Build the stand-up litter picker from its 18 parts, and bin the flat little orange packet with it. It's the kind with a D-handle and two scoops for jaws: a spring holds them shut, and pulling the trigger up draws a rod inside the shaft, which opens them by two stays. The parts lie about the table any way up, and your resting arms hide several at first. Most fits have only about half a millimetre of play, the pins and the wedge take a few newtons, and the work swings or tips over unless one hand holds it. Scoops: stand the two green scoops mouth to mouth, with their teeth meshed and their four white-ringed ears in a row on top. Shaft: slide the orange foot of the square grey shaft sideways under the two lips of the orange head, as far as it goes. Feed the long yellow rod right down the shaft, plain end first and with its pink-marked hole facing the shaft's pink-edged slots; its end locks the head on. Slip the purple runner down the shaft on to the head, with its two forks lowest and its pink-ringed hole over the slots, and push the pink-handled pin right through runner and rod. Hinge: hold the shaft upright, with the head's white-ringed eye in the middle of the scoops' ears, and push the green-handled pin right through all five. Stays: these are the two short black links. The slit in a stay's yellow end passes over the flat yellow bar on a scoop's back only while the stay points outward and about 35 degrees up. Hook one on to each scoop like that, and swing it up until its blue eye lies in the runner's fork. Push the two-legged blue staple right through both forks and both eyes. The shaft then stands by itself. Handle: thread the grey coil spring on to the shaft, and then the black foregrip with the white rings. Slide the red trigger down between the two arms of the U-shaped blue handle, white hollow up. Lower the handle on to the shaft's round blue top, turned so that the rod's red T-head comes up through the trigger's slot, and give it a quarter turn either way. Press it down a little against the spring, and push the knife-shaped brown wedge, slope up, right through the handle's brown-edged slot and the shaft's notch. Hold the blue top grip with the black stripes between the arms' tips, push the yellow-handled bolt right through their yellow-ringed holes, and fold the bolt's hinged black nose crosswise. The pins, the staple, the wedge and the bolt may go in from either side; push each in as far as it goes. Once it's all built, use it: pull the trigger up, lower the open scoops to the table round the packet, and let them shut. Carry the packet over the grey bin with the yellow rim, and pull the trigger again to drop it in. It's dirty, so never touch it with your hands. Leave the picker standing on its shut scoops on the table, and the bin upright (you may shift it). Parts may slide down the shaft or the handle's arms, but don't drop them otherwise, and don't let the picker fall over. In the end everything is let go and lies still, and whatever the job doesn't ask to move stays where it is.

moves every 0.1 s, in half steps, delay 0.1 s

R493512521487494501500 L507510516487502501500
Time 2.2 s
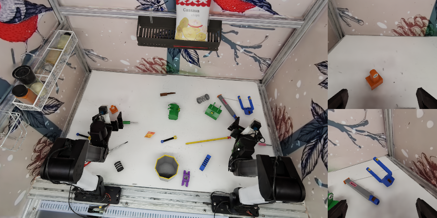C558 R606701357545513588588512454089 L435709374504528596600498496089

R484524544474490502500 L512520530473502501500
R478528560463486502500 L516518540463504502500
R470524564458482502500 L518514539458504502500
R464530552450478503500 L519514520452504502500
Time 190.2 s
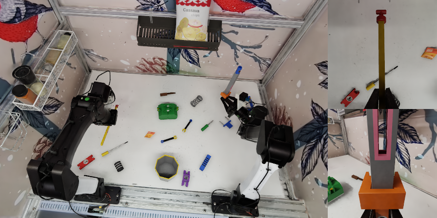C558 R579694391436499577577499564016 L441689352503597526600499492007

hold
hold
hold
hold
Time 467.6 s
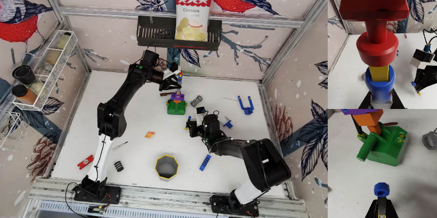C558 R537719367452552571587537531008 L524678396592539491490501400018

R523434547529546550492
R526434544529546550492
R526428544529548550492
R529426544530548552492
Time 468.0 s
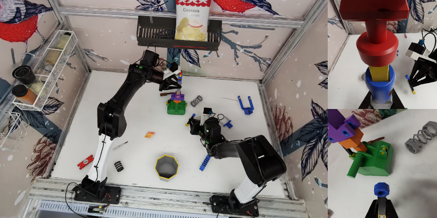C558 R541718371461542582584552514008 L524678396592539491490501400018

R529426542530548552492
R526430536530546552493
R526430533530546552493
R526430530530544549493
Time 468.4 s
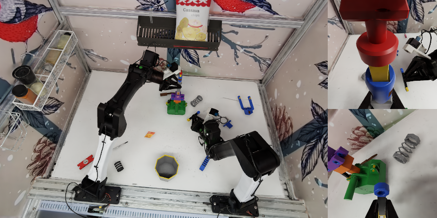C558 R545716375473532591575566499008 L524678396592539491490501400018

R522434523527536540493
R517442520525526532493
R512448521525520526493
R509458521522516523493
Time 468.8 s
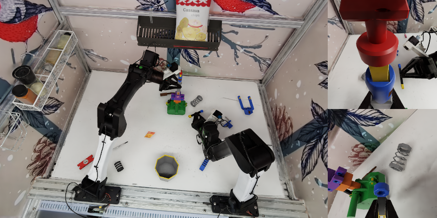C558 R548715377482526595566575492008 L524678396592539491490501400018

R508460523522516520493
R505454526524514522492
R501446524525512517493
R500442520524508516492
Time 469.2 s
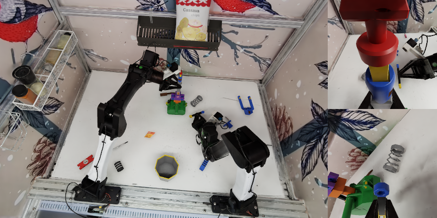C558 R549718379487525596562577488008 L524678396592539491490501400018

R498440516524506513493
R497442514522504512492
R496444513522504512492
R496446513521504510492
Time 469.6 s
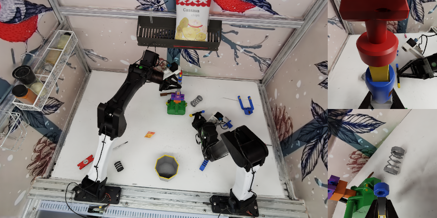C558 R549717379487523596561578489008 L524678396592539491490501400018

R496450513518504510492
R496462510515502507492
R499474504510500504492
R499484501
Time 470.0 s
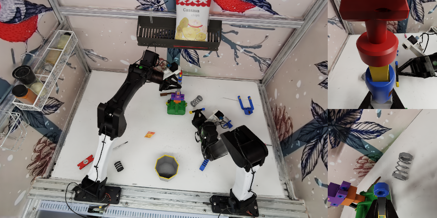C558 R549712381488516598558581494008 L524678396592539491490501400018

R500494500
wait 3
R500498511
R499496525
R498496538499496499492
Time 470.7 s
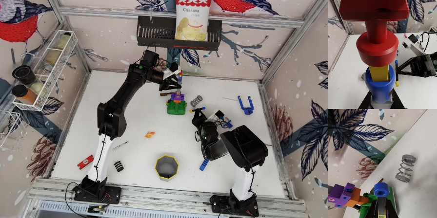C558 R548710382488513598557582496008 L524678396592539491490501400018

R498504541496496496492
R502518540492494494492
R502532537487494493492
R499540525487494493492
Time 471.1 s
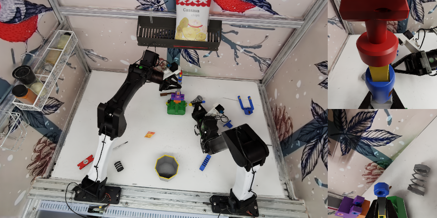C558 R548705389487509599555583500008 L524678396592539491490501400018

R498542521486494491492
R495540518486494491492
R498534521489496491492
R500534520490496493492
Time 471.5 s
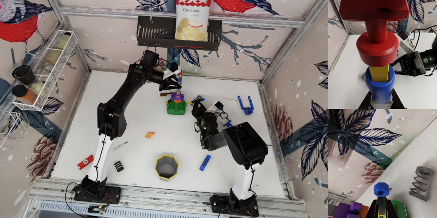C558 R548705392486510599556583499008 L524678396592539491490501400018

R497540511489496491492
R493546507489496491492
R489546503489498491492
R490542501490498493492
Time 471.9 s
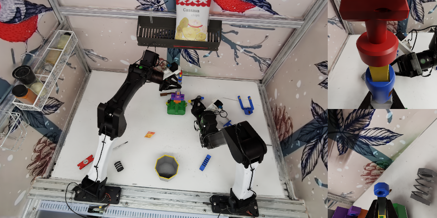C558 R547707394486511598556583499008 L524678396592539491490501400018

R496536501492498491492
R494530500493498493492
R496528501493498493492
R494528500493498493492
R496528501493498493492
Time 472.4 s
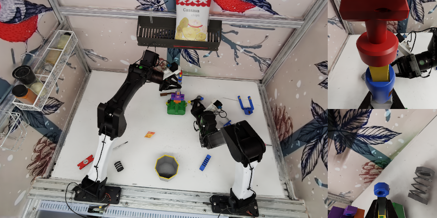C558 R547708394486512598557582498008 L524678396592539491490501400018

R494526500494498494492
R497518500496498496493
R497508500
hold
